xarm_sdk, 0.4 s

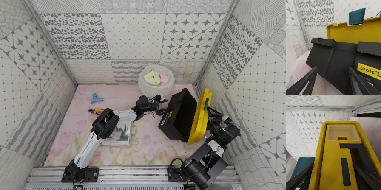R 295 -452 211, 99 14 -8, -8 0 -100, 86. L 393 -231 157, 13 -99 0, -99 -13 -2, 75. Camera -113 -58 887, 63 0 -77, -1 -100 0
right.set_servo_cartesian([294.5, -452.1, 210.7, -94.4, 0.7, -81.8])
right.set_gripper_position(776)
left.set_servo_cartesian([393.5, -230.9, 157.2, -77.1, -89.0, 174.3])
left.set_gripper_position(671)

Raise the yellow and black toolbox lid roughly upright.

right.set_servo_cartesian([298.3, -427.2, 245.0, -92.5, -2.7, -75.7])
right.set_gripper_position(408)
left.set_servo_cartesian([372.4, -214.9, 191.7, -193.4, -85.5, -69.9])
left.set_gripper_position(676)
